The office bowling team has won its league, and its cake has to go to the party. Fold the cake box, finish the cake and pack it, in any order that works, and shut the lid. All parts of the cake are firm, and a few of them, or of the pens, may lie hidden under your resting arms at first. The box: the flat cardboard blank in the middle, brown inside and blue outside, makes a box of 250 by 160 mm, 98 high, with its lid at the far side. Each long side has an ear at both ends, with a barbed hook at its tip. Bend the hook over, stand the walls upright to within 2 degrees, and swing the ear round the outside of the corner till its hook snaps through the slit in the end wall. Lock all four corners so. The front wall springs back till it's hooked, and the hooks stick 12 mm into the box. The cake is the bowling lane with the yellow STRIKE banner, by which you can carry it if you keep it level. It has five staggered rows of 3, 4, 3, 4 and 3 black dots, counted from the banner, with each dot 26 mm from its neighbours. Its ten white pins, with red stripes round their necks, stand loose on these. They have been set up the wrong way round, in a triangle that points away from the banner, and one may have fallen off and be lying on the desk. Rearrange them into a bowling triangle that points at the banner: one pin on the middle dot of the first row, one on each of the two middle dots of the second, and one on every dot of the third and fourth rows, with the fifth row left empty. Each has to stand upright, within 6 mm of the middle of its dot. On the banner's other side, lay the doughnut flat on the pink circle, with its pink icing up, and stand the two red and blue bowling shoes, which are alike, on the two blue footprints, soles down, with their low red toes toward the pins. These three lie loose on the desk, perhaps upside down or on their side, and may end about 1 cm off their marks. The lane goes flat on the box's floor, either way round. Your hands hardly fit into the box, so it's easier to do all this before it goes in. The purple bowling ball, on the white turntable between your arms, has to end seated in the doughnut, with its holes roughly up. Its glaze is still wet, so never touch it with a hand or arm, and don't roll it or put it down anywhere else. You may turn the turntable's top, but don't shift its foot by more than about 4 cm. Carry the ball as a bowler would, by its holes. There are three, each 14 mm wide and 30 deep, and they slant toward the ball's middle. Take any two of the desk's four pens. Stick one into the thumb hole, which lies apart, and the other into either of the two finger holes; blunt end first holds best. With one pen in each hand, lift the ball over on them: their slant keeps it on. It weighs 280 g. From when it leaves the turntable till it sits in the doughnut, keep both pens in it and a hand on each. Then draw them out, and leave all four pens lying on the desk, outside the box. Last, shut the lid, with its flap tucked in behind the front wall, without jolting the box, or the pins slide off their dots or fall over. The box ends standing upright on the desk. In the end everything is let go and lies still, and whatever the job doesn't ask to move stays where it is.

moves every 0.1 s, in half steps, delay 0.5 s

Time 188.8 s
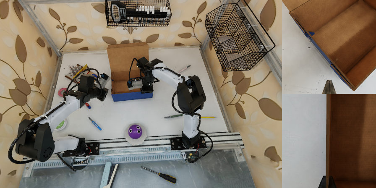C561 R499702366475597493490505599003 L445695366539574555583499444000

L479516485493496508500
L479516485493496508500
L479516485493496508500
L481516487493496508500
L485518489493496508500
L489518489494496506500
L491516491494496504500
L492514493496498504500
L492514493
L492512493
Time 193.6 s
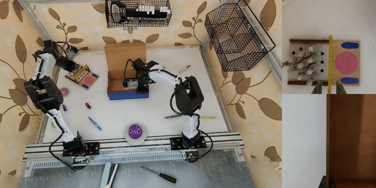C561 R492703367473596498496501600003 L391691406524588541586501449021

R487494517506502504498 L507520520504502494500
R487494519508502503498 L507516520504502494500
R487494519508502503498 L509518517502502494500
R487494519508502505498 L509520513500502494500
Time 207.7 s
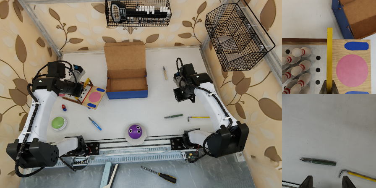C561 R552686350495598519595499530040 L419672353519588543594496467006

R501518492494502498500 L531486482510470507495
R501518492494502498500 L523486487511472509495
R500516494494502500500 L531484490512472505495
R500510498 L530484498514466505495
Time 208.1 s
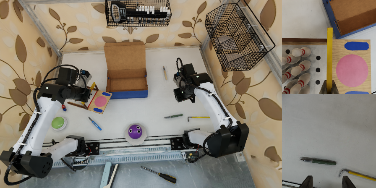C561 R552686349495598519596499529040 L429672346518588543595496468006

R500506500 L522484503514470507495
R500506500 L534482508514470505495
R500506500 L537478514518466503495
R500506500 L529472520520470503495
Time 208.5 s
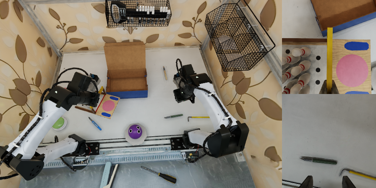C561 R552688348495598517596500529040 L440672340518589542595495470006

R500506502 L539474521522472501495
R500506502 L542478527522468499495
R500504502 L534474528524472502495
R500504502 L542484529522474499495
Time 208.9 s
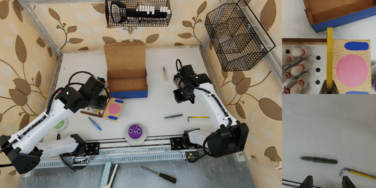C561 R552688348495599516596500529040 L448675337513591540597497476006

R500504502 L546488533524472498495
R500504502 L536484536526476498495
R500504502 L544492537524478498495
R500504502 L545496541524476498495
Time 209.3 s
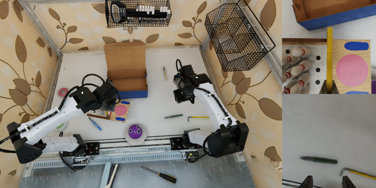C561 R552688348495599516596500529040 L458678335509592539598499482006

L535490540524478500495
L544498539524480498495
L547500541524480498495
L535492540524482498495
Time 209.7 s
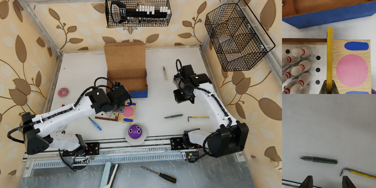C561 R552688348495599516596500529040 L467682335506592539599499487006

L543498541524482498495
L545502541524480498495
L538494539524482500495
L542500535522484499495
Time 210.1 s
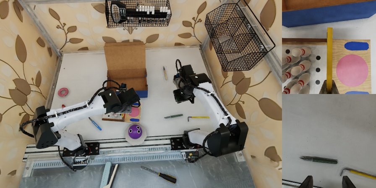C561 R552689348496599515596500529040 L475688336503592539600500493006

L534498530520484499495
L530492530520486499495
L520498525518488497495
L509498523518490499495
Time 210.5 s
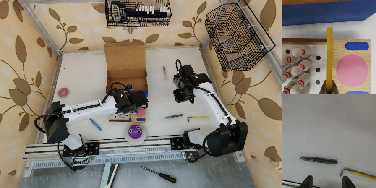C561 R552689348496599516596500529040 L483695338501592540600499498006

L501494522516492499495
L499500516514492501495
L497506512512494501495
L491504509510494503495
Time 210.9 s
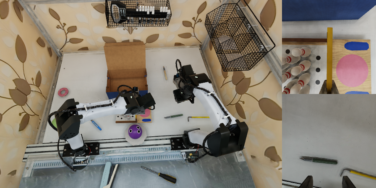C561 R552689348496599516596500529040 L490700338501592540600498502006

L483494513514494507495
L479488521515494509495
L474486524517492509495
L472484530521492511495
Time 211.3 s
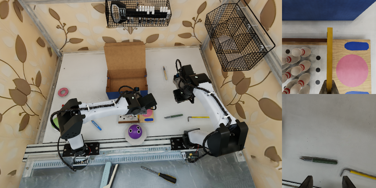C561 R552689348496599516596500529040 L493701339504591541600495503006

L470484532521492511495
L472484530521492511495
L472484526519492511495
L472486524519494511495
L472486524519494511495
L472486524519494511495
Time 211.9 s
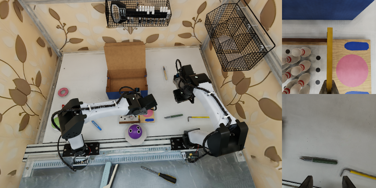C561 R552689348496599516596500529040 L493702339504591541600494503006

L472484524519494511495
L472484524519494511495
L472484524517494511495
L474484522517494511495
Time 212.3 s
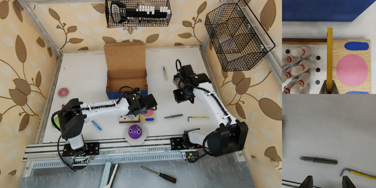C561 R552689348496599516596500529040 L493702339504591542600494503006

L477484521515494511495
L477484521515494509495
L477484519515494509495
L477484519515494509495
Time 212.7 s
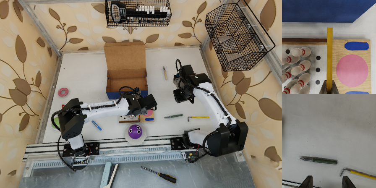C561 R552689348496599516596500529040 L493702340503590543600495503006

L477484519515494509495
L477486519515494509495
L477486519513494509495
L479486517513494509495
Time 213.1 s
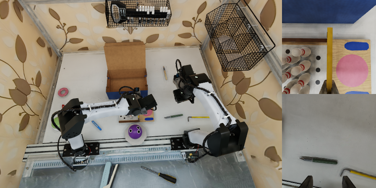C561 R552689348496599516596500529040 L493702340503590544600495504006

L481486515511496509495
L481486515511496509495
L481486515512496507495
L481486515512496507495
L481486515512496507495
L481486515512496507495
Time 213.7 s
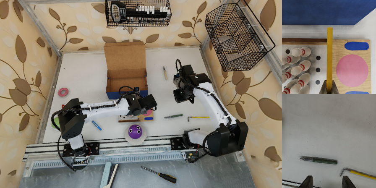C561 R552689348496599516596500529040 L492702341502589545600496504006

L481486515512496507495
L481486515512496507495
L483486513510496507495
L487488509508496505495
L490490505504498502495
L494490504
L494490504
L496492504
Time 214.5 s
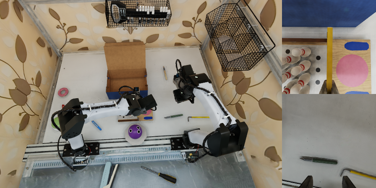C561 R552689348496599516596500529040 L491702341500588547600497504006

L496492502
L496490502
L496490502
L496492502
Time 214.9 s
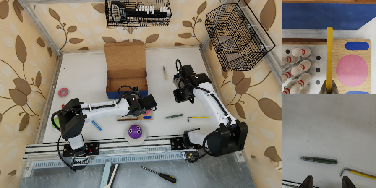C561 R552689348496599516596500529040 L490702342499588548600499505006

L496492502
L496492502
L496492502
L496498502
L496504502
L496510502
L500512502
L506508504
L508508507
L508510507
L508516507
L506518504
L508514507
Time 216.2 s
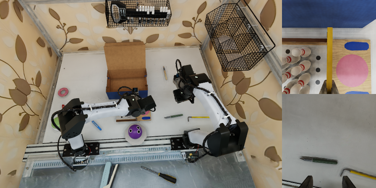C561 R552689348496599516596500529040 L489704342497588548600501505006

L508510507
L508508505
L506510504
L506510504
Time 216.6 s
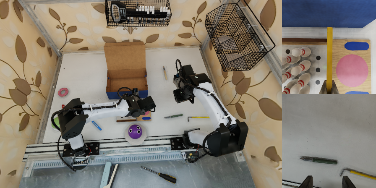C561 R552689348496599516596500529040 L489705342498588548600500505006

L506510504
L506510502
L506510502
L506510502
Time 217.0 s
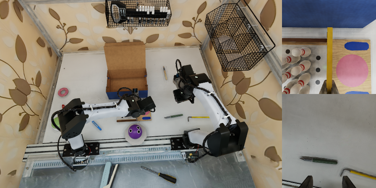C561 R552689348496599516596500529040 L489705342498587549600499505006

L506510502
L506510502
L506508502
L504508502
L504508500
L504508500
L504508500
L504508500
L504508500
L504508498
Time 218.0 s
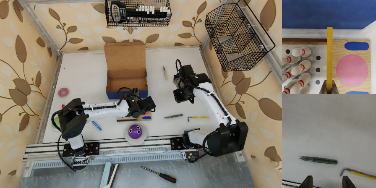C561 R552689348496599516596500529040 L490706342498587550600499505006

L504508500
L504508498
L504508498
L504508498498500500519
L504508498498500500519
L502508498498500500515
L500508496
L498508494
L498508494
L497510492
L497508492
L499508492
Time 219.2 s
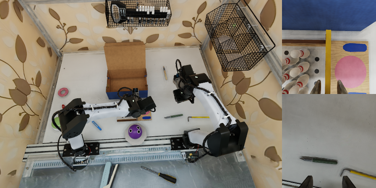C561 R552689348496599516596500529040 L490706343499586551600498506024

L497508492
L497510492
L497508492
L497510492
L497510492
L497508492
L497510492
L497510492
L497508492
L497510492
L497482492
L497454492
L495428492
L496406494
L483414491496514502500
L469426488494528506500
L461452485491544507500
L461476481489554509500
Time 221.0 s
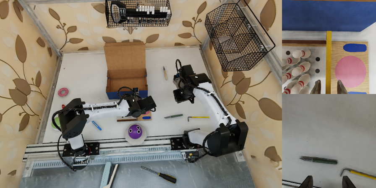C561 R552689348496599516596500529040 L490703343498586551600499506024

L463498478485562509500
L475504478486566507500
L485500481486568501500
L491496479488568499500
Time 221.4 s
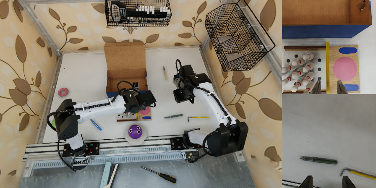C561 R552689348496599516596500529040 L489692345501585552600498500024

L493496480488570497500
L493496478488570497500
L493496478488570497500
L493496478490572497500
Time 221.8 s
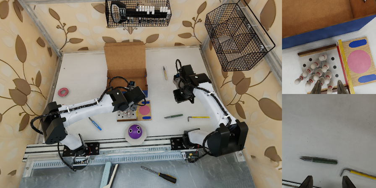C561 R552689348496599516596500529040 L480691345506587548597505477024

L496494476490572495500
L494494476490572495500
L494494476488572495500
L492494473488574495500
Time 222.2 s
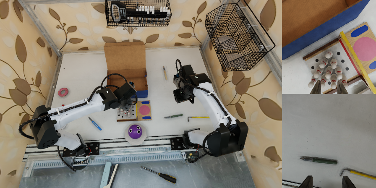C561 R552689348496599516596500529040 L475691345515590541587507452024

L488496467488574497500
L488494465488574495500
L484494467488572497500
L480492471490572499500
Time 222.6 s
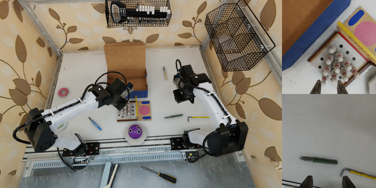C561 R552689348496599516596500529040 L470692345523592533571508430024

L480496475490572499500
L481498479490572501500
L495512482490556497500
L505522482492540495500
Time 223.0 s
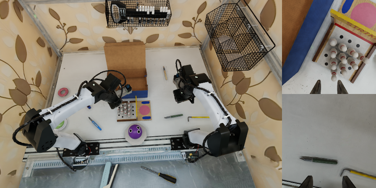C561 R552689348496599516596500529040 L465693346527594523548508412024

L513524481493526491500
L515526481493516489500
L515526483493512489500
L519516487493508487500
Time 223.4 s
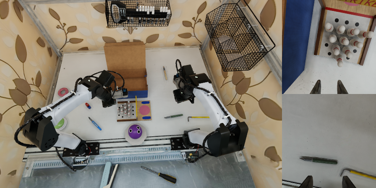C561 R552689348496599516596500529040 L457695346525596513521507403024

L525506486491508485500
L531500480489508481500
L534498474487508479500
L536496470485508479500
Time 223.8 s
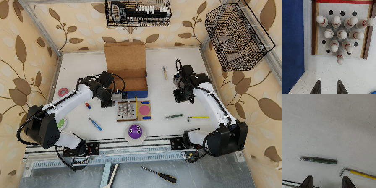C561 R552689348496599516596500529040 L456699345523597510510508401024

L536496470485508479500
L532496472485506481500
L528496476487506483500
L526498478487506485500
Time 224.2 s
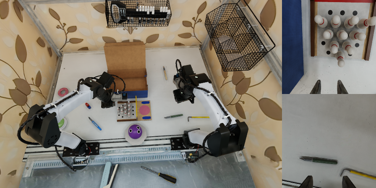C561 R552689348496599516596500529040 L456700345524597510509508401024

L524498478489504485500
L524498478489504485500
L523498479489504485500
L522496477489506487500
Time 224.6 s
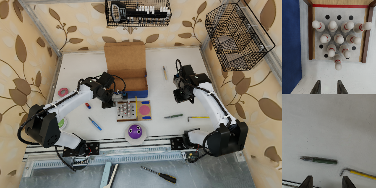C561 R552689348496599516596500529040 L458700345527596508508506401024

L521496479489504487500
L522496477489504487500
L522496477489504487500
L522496477489504487500
L521496479489504487500
L521496479489504487500
L519496479491504487500
L519498481491504489500
L517498481491504489500
L517498481491504489500
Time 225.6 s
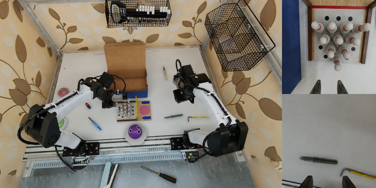C561 R552689348496599516596500529040 L458700344528596507508505400024

L517498481491504489500
L517498481491504489500
L517498481491504489500
L517498481491504489500
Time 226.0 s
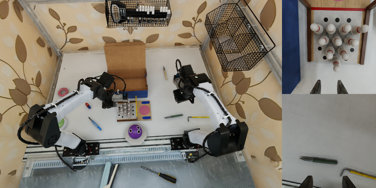C561 R552689348496599516596500529040 L459700344529595506508504400024

L517498483491504489500
L515498483491504489500
L513498485493504491500
L511500485492504493500
L511500487494502494500
L511500487494502494500
L511500487494502494500
L511498487494502494500
L511498487494502494500
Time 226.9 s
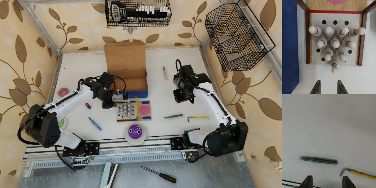C561 R552689348496599516596500529040 L459700344531595505507503400024

L511498487494502494500
L511498487494502494500
L511498487494502494500
L509498489494502496500
L507498492
L502498496
L502498496
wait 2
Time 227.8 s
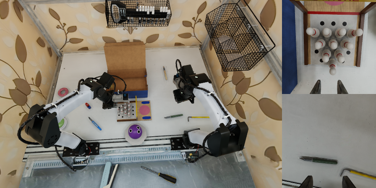C561 R552689348496599516596500529040 L460700343532595504507502400024

L504512496
L506524494
L506528494
L506528500
L506522506
L505520508
L503520508
